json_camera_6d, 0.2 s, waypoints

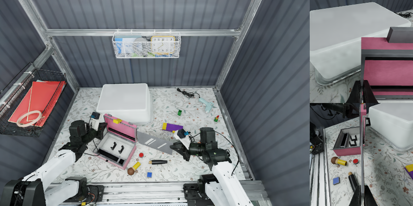R 90 218 736, -86 4 51, 39 -59 71, 3. L -291 125 855, 37 -34 87, 91 31 -27, 3. Camera 867, -1 -64 -77
{"right": {"position": [0.090, 0.218, 0.736], "rotation": [-0.332, -0.807, -0.489, 0.393, -0.590, 0.706], "gripper": 0.003}, "left": {"position": [-0.291, 0.125, 0.855], "rotation": [0.177, -0.890, -0.420, 0.914, 0.307, -0.266], "gripper": 0.003}}

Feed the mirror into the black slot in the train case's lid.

{"right": {"position": [0.090, 0.214, 0.739], "rotation": [-0.331, -0.808, -0.487, 0.416, -0.588, 0.694], "gripper": 0.000}, "left": {"position": [-0.291, 0.126, 0.855], "rotation": [0.175, -0.890, -0.421, 0.914, 0.306, -0.266], "gripper": 0.000}}
